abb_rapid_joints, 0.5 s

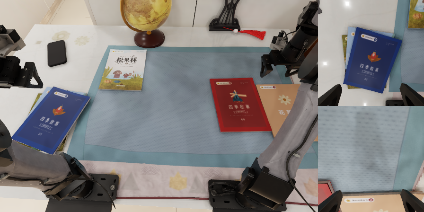R joints -24 134 115 -69 1 -25, 422 -416 33, 2 -2 -100, 2 -100 2, 92. L joints 41 84 80 -75 11 40, 233 398 177, 25 -1 -97, 0 -100 1, 91. Camera -45 -5 545, 51 5 -86, 5 -100 -2
T_ROB_R: MoveAbsJ [-23.9,133.7,114.9,-69.1,0.9,-25.2], vmax, fine, tool0;
T_ROB_R: g_MoveTo 91.6;
T_ROB_L: MoveAbsJ [41.1,83.8,79.7,-74.7,10.7,40.1], vmax, fine, tool0;
T_ROB_L: g_MoveTo 91.4;

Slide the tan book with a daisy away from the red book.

T_ROB_R: MoveAbsJ [-24.5,134.7,113.6,-68.6,0.7,-26.2], vmax, fine, tool0;
T_ROB_R: g_MoveTo 92.0;
T_ROB_L: g_MoveTo 92.0;
